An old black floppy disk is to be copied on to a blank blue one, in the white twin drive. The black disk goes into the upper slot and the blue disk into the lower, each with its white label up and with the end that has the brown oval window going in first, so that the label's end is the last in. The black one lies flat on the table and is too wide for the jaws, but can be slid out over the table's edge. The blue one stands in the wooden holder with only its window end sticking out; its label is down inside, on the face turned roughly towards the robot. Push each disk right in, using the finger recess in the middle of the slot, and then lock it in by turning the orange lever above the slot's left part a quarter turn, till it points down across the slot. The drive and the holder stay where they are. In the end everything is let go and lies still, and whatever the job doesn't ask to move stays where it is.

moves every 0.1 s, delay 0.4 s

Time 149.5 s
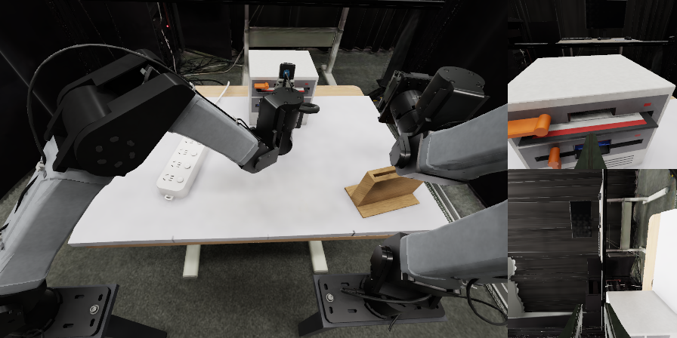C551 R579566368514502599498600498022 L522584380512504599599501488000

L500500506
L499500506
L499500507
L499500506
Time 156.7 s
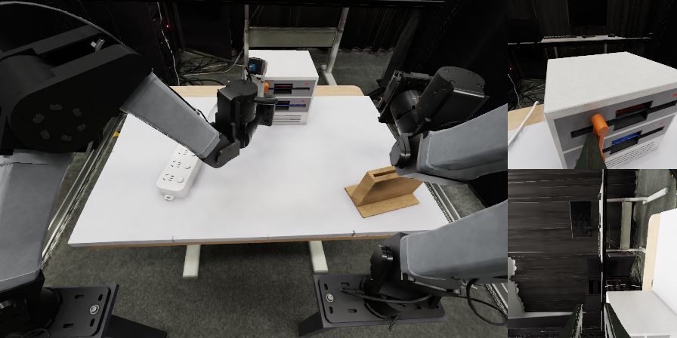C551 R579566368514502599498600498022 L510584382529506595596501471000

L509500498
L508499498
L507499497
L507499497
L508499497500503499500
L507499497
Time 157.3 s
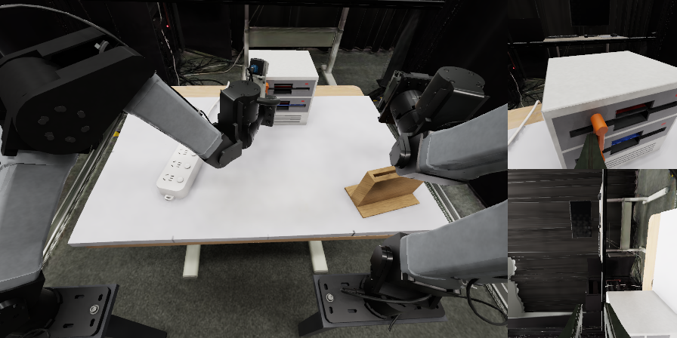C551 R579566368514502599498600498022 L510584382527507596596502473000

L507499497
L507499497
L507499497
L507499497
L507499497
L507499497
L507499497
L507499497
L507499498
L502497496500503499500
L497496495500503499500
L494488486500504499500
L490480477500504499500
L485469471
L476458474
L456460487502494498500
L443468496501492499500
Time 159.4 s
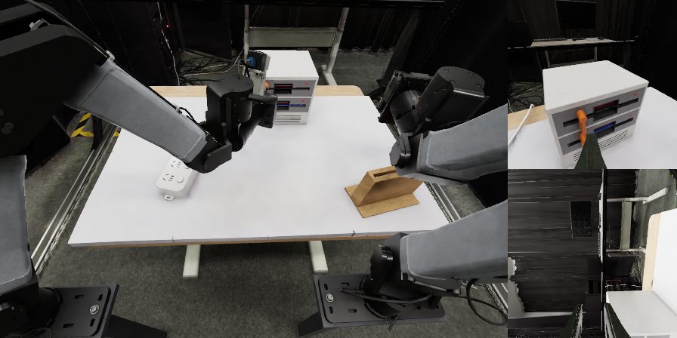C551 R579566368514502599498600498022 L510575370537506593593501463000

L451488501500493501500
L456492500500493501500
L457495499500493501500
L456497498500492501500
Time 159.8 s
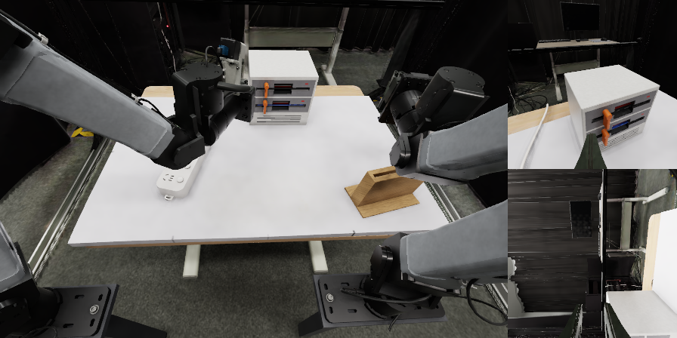C551 R579566368514502599498600498022 L498570368536506593593500464000

L458495499500492501500
L461495500500492501500
L462496500500492501500
L463497500500492501500
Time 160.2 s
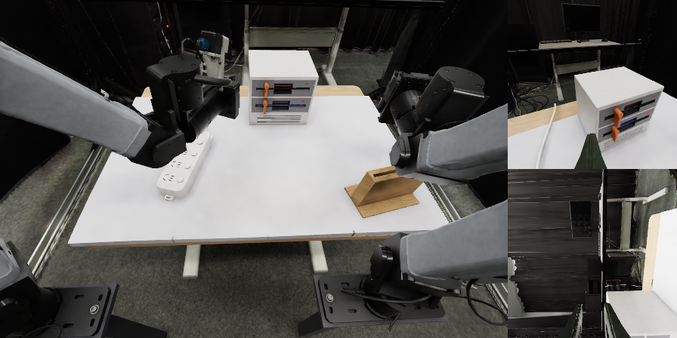C551 R579566368514502599498600498022 L491567367537506593593500463000

L464499500500492502500
L464499500500492502500
L465499501500492502500
L468500502500492502500
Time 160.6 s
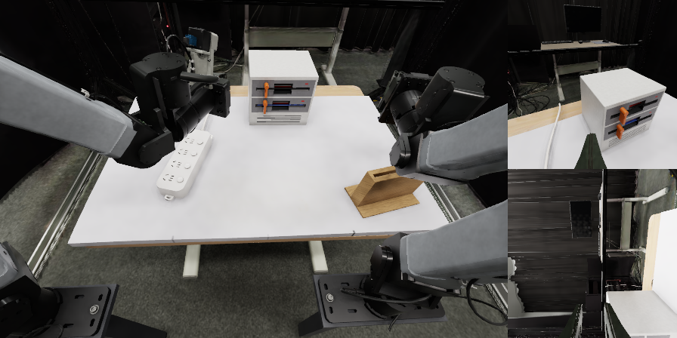C551 R579566368514502599498600498022 L487566366537506593593500463000

L470500502500492502500
L471501502500492502500
L471501502500491502500
L471501502500491502500
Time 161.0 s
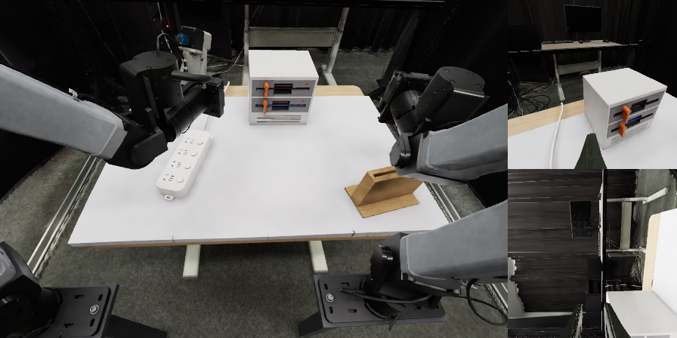C551 R579566368514502599498600498022 L485565365537506593593500463000

L471501503500491502500
L471501503500491502500
L471501502500491502500
L471501502500491502500
L471501503500491502500
L471501503500491502500
L471501502500491502500
L471501503500491502500
L471501503500491502500
L471501503500491502500
L471501503500491502500
L471501502500491502500
L476499503501492501500
L485500502501494501500
L487501502500495501500
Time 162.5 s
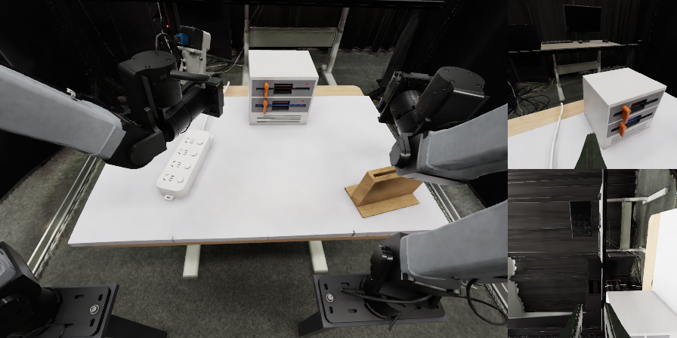C551 R579566368514502599498600498022 L484565365537506593593500463000

L488500502500495501500
L488500502500495500500
L488500502500495500500
L488500502501495500500
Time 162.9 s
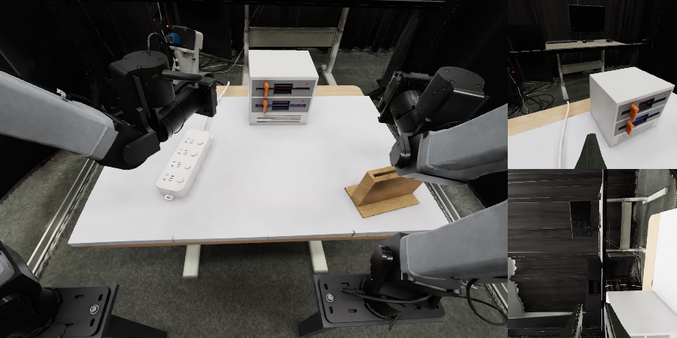C551 R579566368514502599498600498022 L481565365535507593594501465000

L488500502501495500500
R500500500500500500540 L488500502500495500540
R500500500500500500540 L488501502500495501540
R500500500500500500540 L488501502500495501540
R500500500500500500531 L488501502500495501540
R500500500500500500519 L488501502500495500540
R500500500500500500505 L488500502500495500524
L488501502500495500509
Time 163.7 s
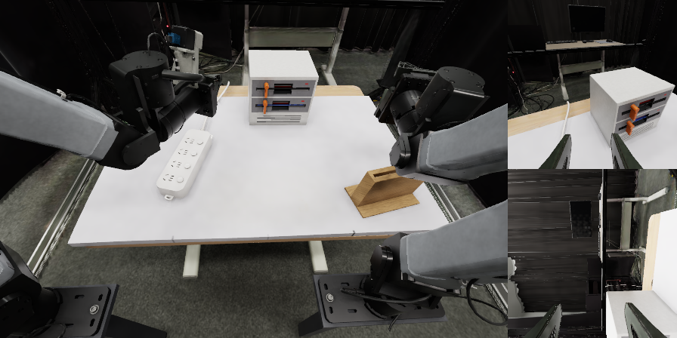C551 R579566368514502599498600498067 L481565365535506593594501465043

L488501502500495500500
L488501502500495500500
L488501502500495501500
L488501502500495500500
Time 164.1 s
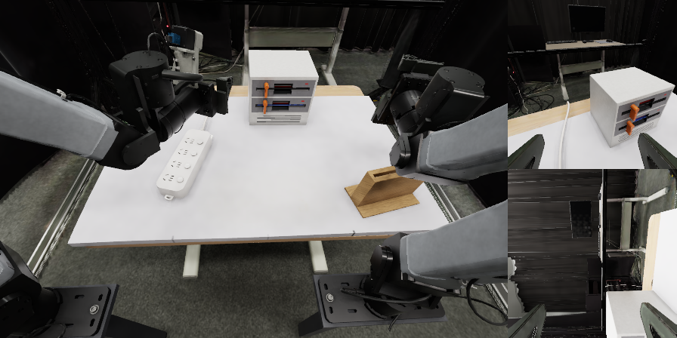C551 R579566368514502599498600498091 L481565365535506593594501465090

L490500501500496500500
L491499501500497500500
L491499501500497500500
L492499501500497500500
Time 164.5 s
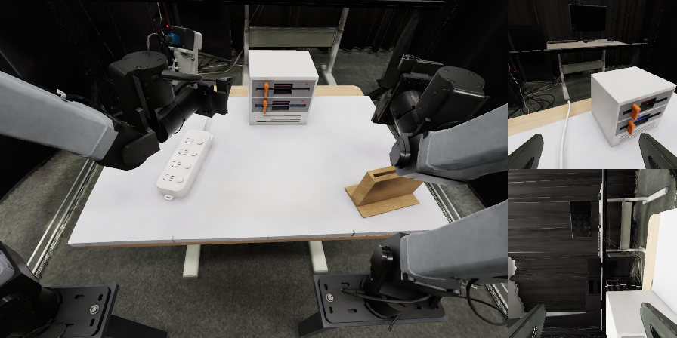C551 R579566368514502599498600498091 L480565365534507594594501466091

L493500500500497500500
L493500500500497500500
L493500500500497500500
L493500500
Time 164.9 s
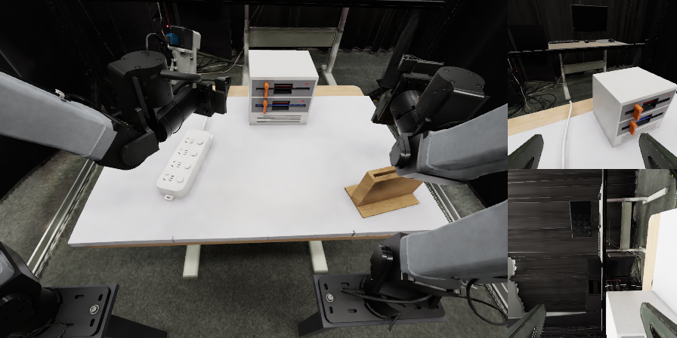C551 R579566368514502599498600498091 L480565365533506594594501467091

L493500500
L494499501
L496499501
L498500501
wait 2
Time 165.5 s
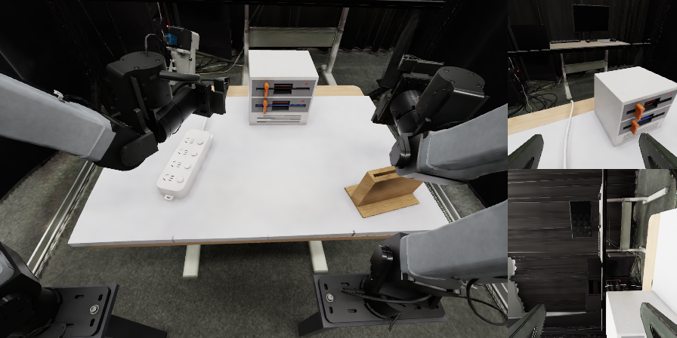C551 R579566368514502599498600498091 L479565365532507594595501468091

hold
hold
hold
hold
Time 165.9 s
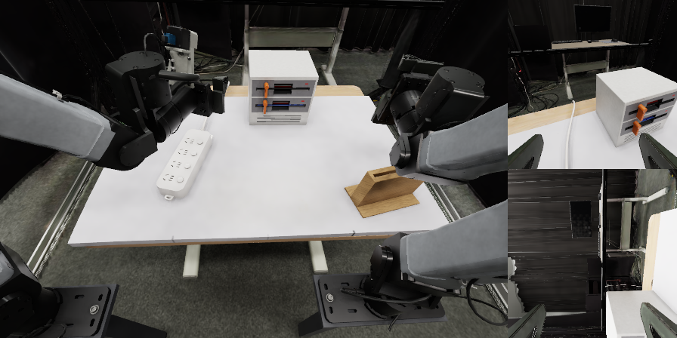C551 R579566368514502599498600498091 L478565365531506595595501469091

hold
hold
hold
hold
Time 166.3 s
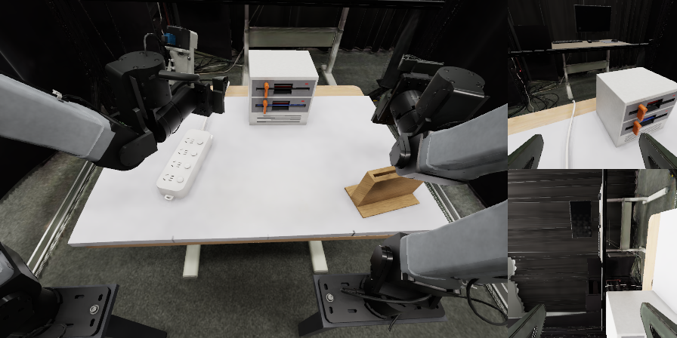C551 R579566368514502599498600498091 L478565365531506595595501469091

hold
hold
hold
hold
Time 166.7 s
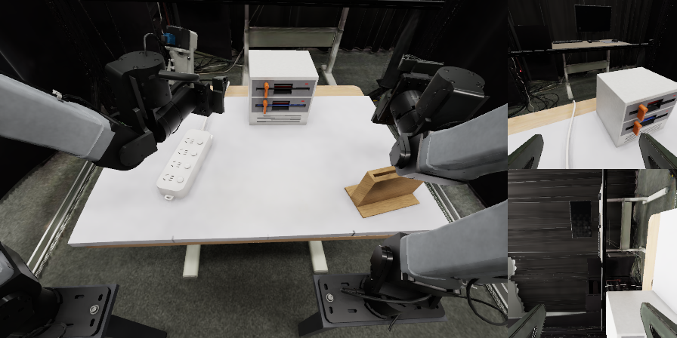C551 R579566368514502599498600498091 L478565365531506595595501469091

done
